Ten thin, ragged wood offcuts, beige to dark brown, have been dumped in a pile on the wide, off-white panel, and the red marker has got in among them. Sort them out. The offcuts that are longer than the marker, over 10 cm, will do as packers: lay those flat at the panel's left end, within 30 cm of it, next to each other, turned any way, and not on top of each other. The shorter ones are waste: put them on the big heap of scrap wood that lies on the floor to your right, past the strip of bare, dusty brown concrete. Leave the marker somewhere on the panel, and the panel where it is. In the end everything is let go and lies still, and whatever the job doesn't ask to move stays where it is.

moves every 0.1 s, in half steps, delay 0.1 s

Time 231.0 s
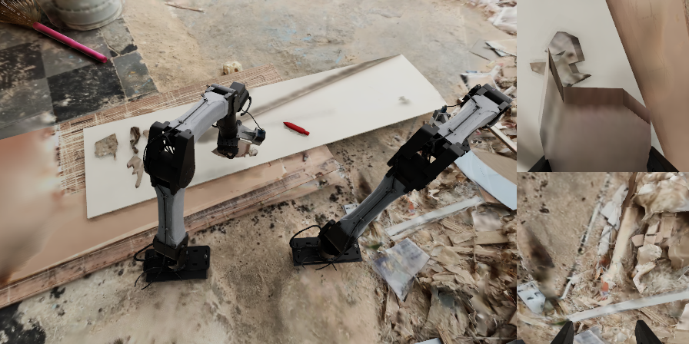C561 R632689360501600501599500487050 L473704381499600500489500401072

L500504498
L498506498
L498506498
L498504498
L500502500
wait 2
R471502507500502500521 L480502498500490498500
R443504513500506500521 L458502494500478500500
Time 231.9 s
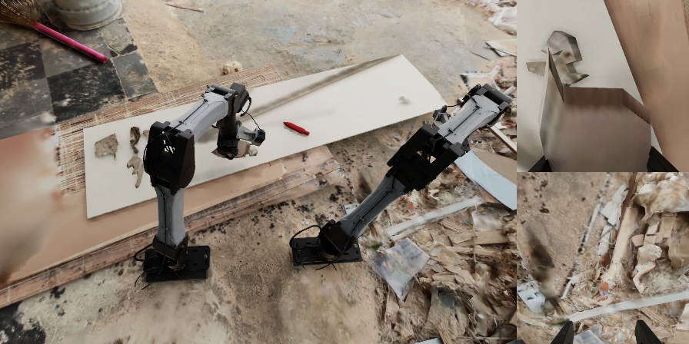C561 R632690359500600500599500487055 L473705381498600500489499401072

R418500521500508498511 L441498491502468498500
R444472523507508491500 L456490500504474498500
R452458526511512487500 L458488502506474497500
R448464525511514487500 L456492502506472497500
R428478520507516491500 L442496495504466498500
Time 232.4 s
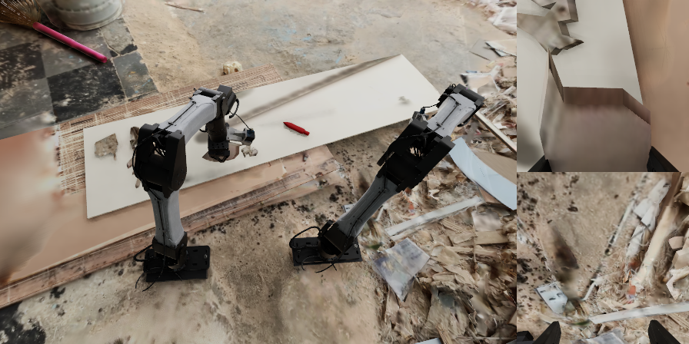C561 R619694362496600497599503486071 L465705379498600498502498400072

R446478519507512491500 L456494502504474498500
R448476523509512491500 L459492504504474498500
R446478523509516489500 L456496500504472498500
R428482520509516491500 L442496495504466498500
R446476519509512491500 L454494498504472498500
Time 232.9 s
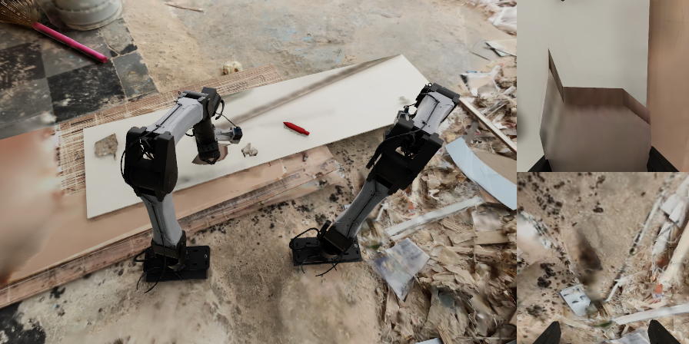C561 R604695365497600496598503480071 L453706376498600498522498403072

R448476521509514491500 L456492502506474499500
R446478523509516491500 L454496500504472498500
R428484520507518493500 L442498495504466498500
R444480519509512493500 L456496500504474498500
R446478519509514493500 L458494500504474498500
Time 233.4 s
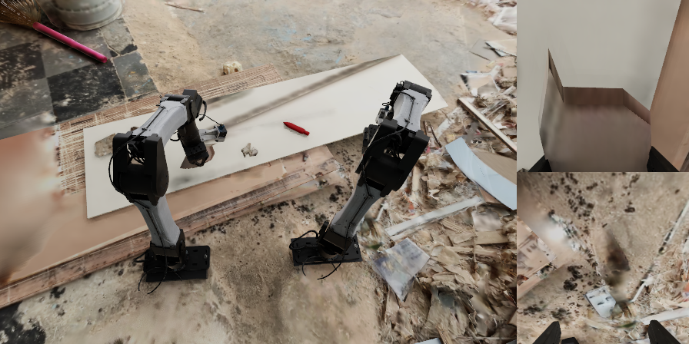C561 R589695368498600496597501476071 L442705374498600497541498409072

R444480519509518493500 L456496500504472498500
R430484520509518493500 L442498495504466498500
R444482517509514493500 L454496498504474498500
R446482519511516493500 L456494498504474498500
R444482521511518493500 L454496498504474498500
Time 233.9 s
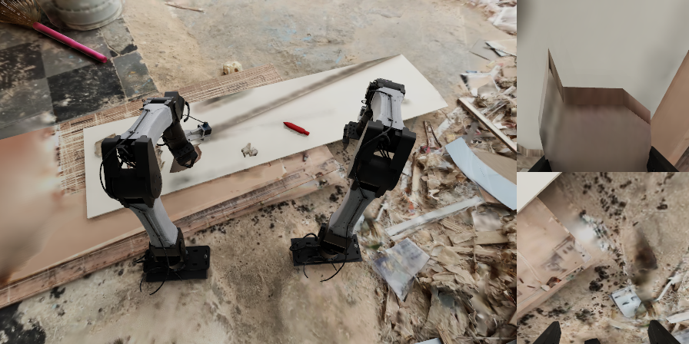C561 R576696371498600496596500472071 L433705372499600498556499417072

R430484522508518495500 L442496495504468500500
R444482519508514495500 L456496496504474500500
R446482517508516495500 L458496498504474500500
R442484517508518495500 L452496498504472500500
R428486520508518495500 L438498495504466500500
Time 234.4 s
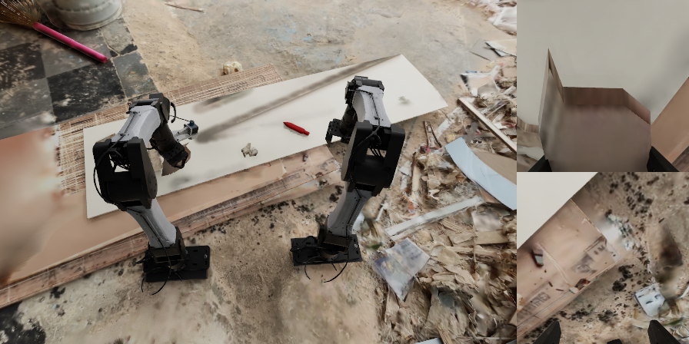C561 R564696374499600496594499467071 L425705370499600498568499427072

R444486517508514495500 L452498496504474500500
R446486517508516495500 L454496496504476500500
R444490521508518497500 L452496496504474500500
R430490524508518497500 L438496495504468500500
R446490523508514497500 L452496498504474500500
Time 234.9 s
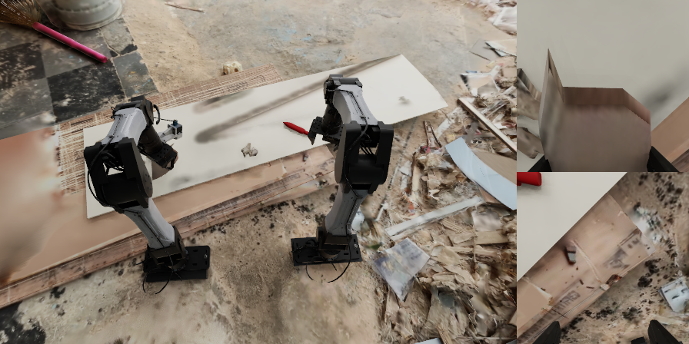C561 R551697377500600496592499461071 L415705368499600497580499440072

R445492527506516497500 L454496500504476500500
R441494533508516497500 L452496500504474500500
R426494538508518497500 L438496499504468500500
R443492529508514497500 L450496502504474500500
R445490531508516497500 L451496506504474500500
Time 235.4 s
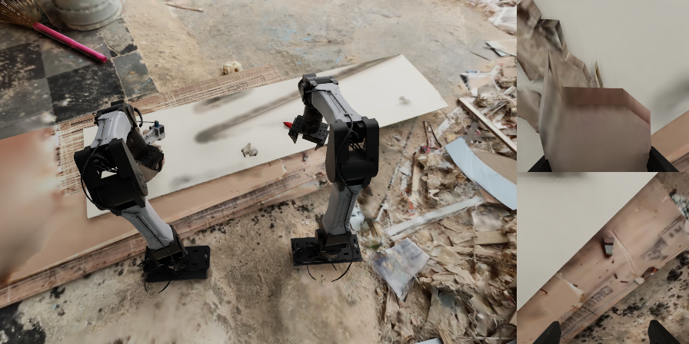C561 R534698379500600496590499457071 L403705365499600498591500458072

R439490531508516497500 L447498505502472500500
R425492535506518497500 L435500504502468500500
R442492525506512497500 L450504502500474498500
R446494523504514496500 L452506500498474498500
R442492523504516496500 L450506498498472498500
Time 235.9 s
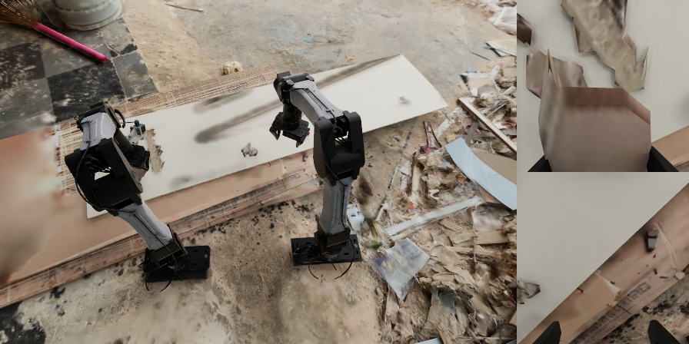C561 R521699383500600498588499453071 L393704363499600499597501475072

R427492530504518496500 L436506496500468498500
R442494521504512496500 L450506496500474498500
R444494515502514496500 L452508498500474498500
R442492517502516496500 L452510500500472498500
R427492526504516496500 L438514499500468498500
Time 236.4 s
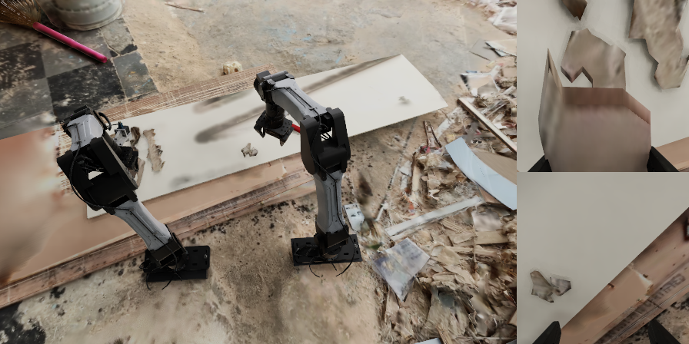C561 R509700386500600498586499449071 L385705361499600499599501490072

R444494517502512496500 L450512498498474498500
R445496511500512496500 L452518498500474498500
R443494513501516494500 L452522500500472498500
R428494522502516496500 L440528497500466498500
R447496513503512494500 L450524502500474500500
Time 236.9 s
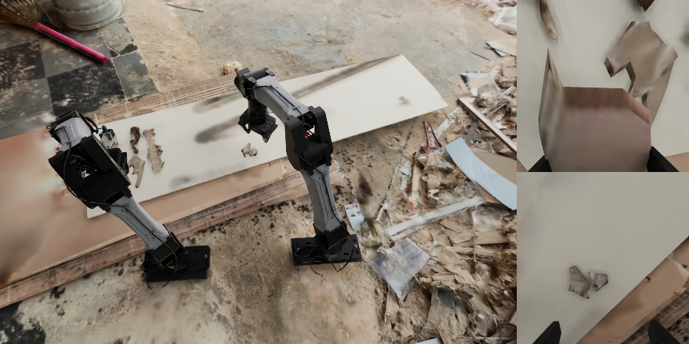C561 R494700391500600499582500443071 L375707359500600498600500509072

R476496500501510494500 L451538504502474500500
R504492496499508494500 L451552506502474502500
R512488501501508494500 L453560506504480502500
R511488507502506496500 L457560504504486502500
R509490509504504496500 L473540506504494502518
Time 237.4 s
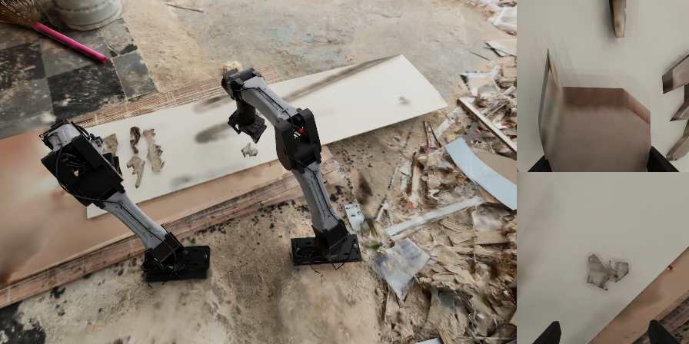C561 R487701391501600498580498441071 L367714358500600497597500525072

R509494509 L485528507502498500518
R507496507 L490520505500498498512
R506496505 L494520503
R504496504 L494520503
R504498502 L494516503
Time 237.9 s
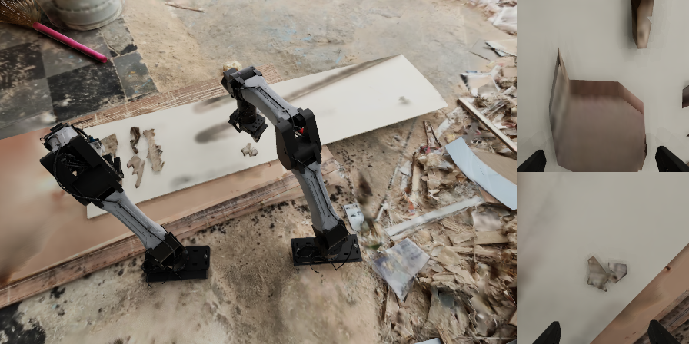C561 R488700392502600499580498439071 L366717358500600498597501526090

L494484503
L492450505
L502422504
L514408499
L523414492
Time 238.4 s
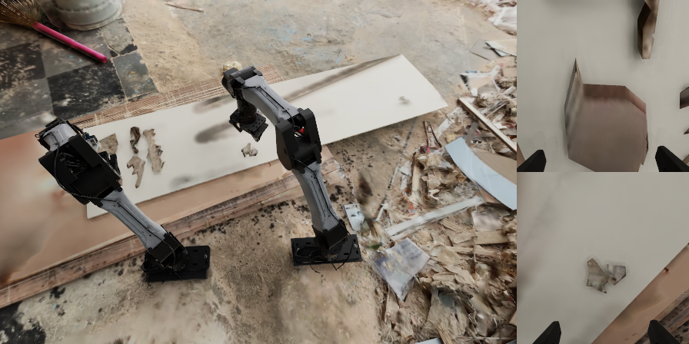C561 R488700392502600500579498439071 L364714359499600499596501527090

L537408493
L545408494
L549414494
L542434498
L540444498
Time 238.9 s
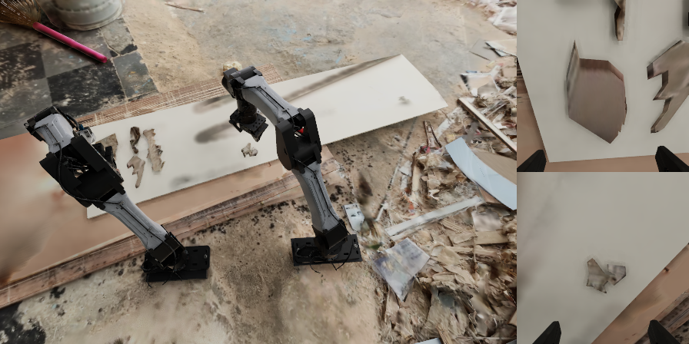C561 R488700392502600500579498439071 L367700359500600498596501528090

L538452497
L536452499
L534450503
L530454503
L526458502
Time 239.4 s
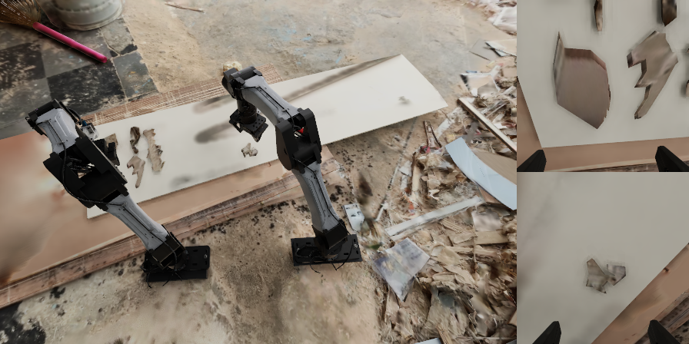C561 R489700392503600499579498439071 L372696358501600496596500528090

L526460500
L526460502
L526458502
L522462502506502503500
L516468501
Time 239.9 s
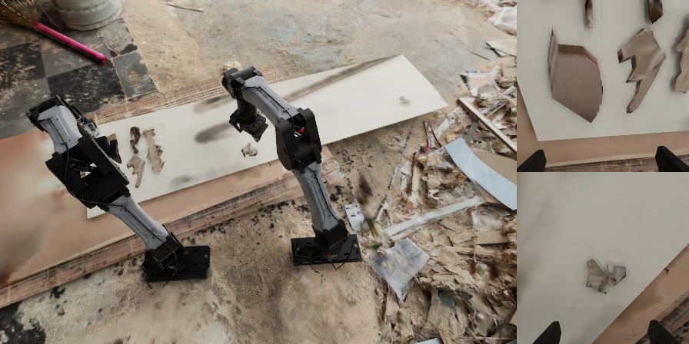C561 R489700392503600499579498439071 L375692359501600496596500528090

L514472499
L512476499
L512476499
L512476499
L512480501
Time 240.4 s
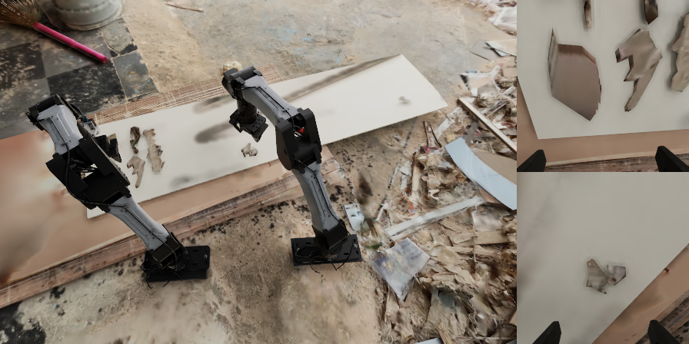C561 R489700392503600499579498439071 L375691359501600497596500528090

L508486503
L504496502
hold
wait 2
R502528498
R504556496
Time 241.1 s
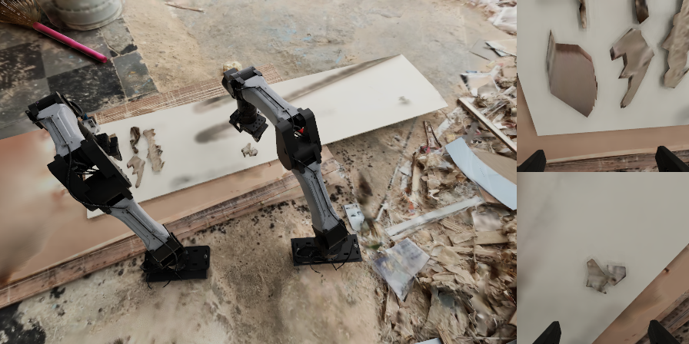C561 R489700392503600499579498439071 L377688359500600499596500527090

R506572497500498500500
R499560508
R493548515506496505500
R490540517508496505500
R493540513506498505500
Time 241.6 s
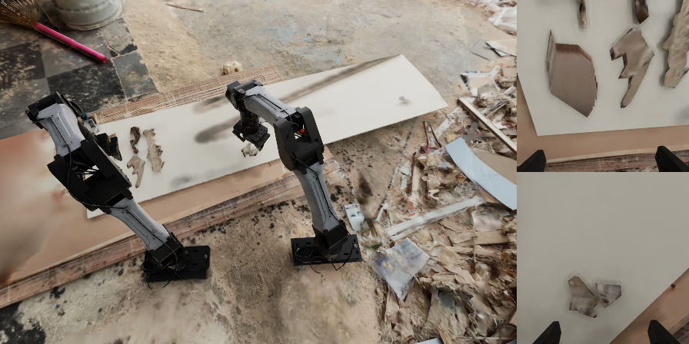C561 R491712389504600497580496440071 L377688359500600499596500527090

R495536510
R495530510
R495522510
R495522506
R496524504
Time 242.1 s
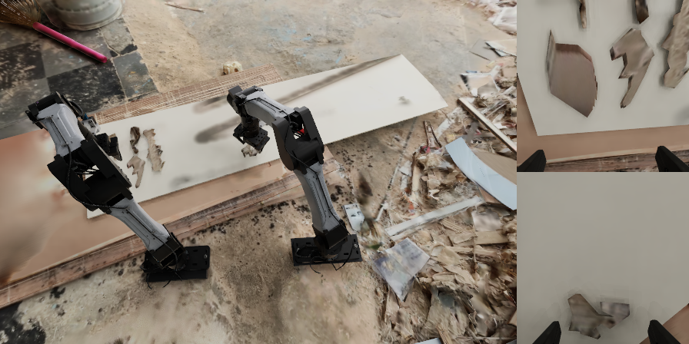C561 R490717390502600500580498440071 L377688359500600499596500527090

R498528500
R498530500
R498528500
R498522502
R498520500
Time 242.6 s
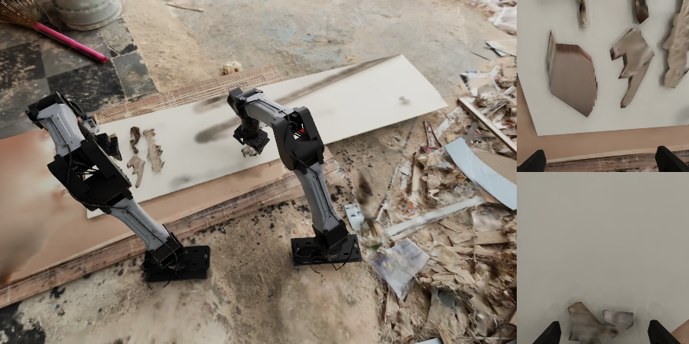C561 R490719391502600501580499440071 L377688359500600499596500527090

R498518500
R500518498
R500518498
R500518498
R500518498
R500518498
R500514498
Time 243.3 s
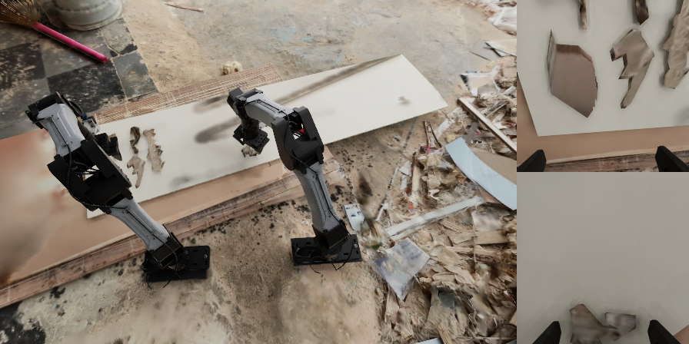C561 R490720391502600501580499440071 L376688359500600499596500527090

R500508498
R498500500
hold
R498500500500500500495
R498500500500500500495
R498500500500500500490
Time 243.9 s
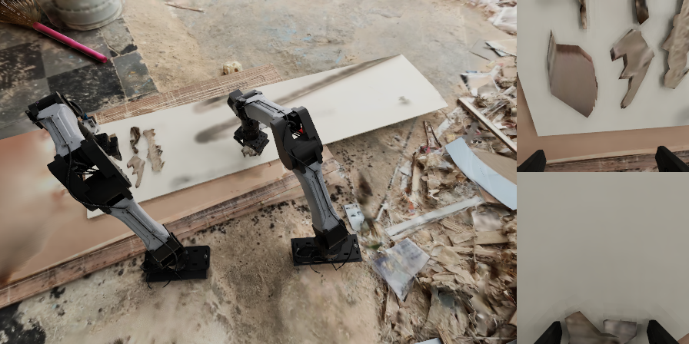C561 R490721391502600500580498440068 L376688359500600499596500527090

R500500500500500500490
R500500500500500498490
R500500498498500498490
R500500498498498498490
R502500498498500498490
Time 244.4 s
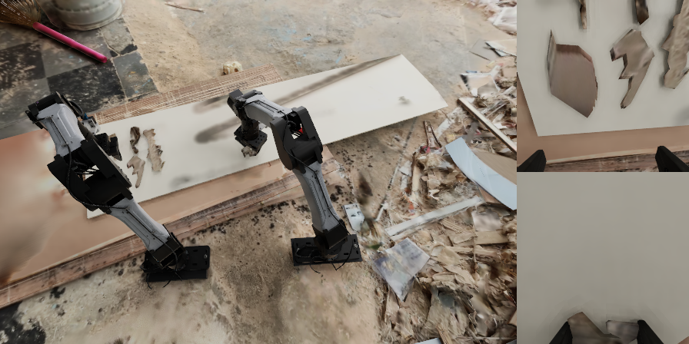C561 R490721391501600500580499440050 L376688359500600499596500527090

R504500496498500498490
R504500496498500498495
R502500496498500498495
R502474496498500498495
R502450498500500498505
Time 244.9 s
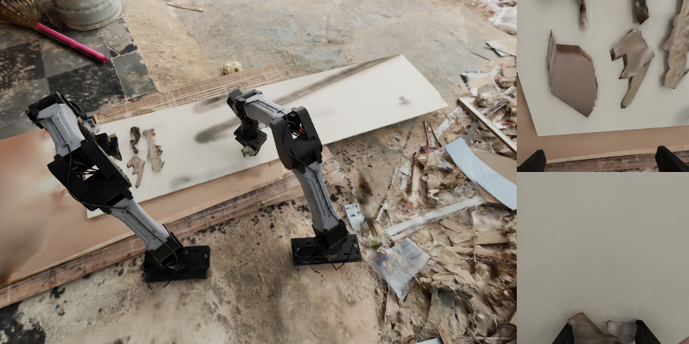C561 R490721391502600499580498440048 L376689359500600499596500527090

R502412500
R502384502
R502402502
R504432496
R509462491
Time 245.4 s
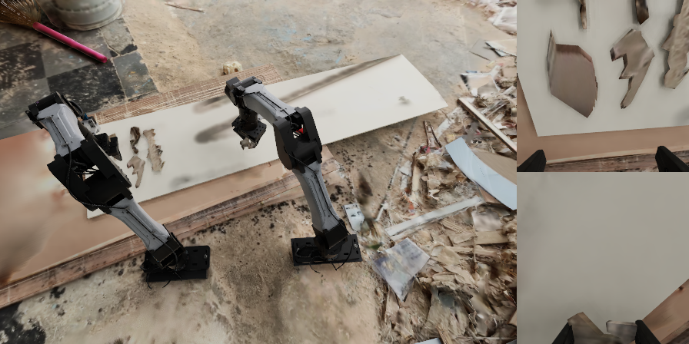C561 R489710392502600499580498440048 L376689359500600499596500527090

R507470495
R504470502506500503500
R502470504508500503500
R499472506508500505500
R497474506508500505500
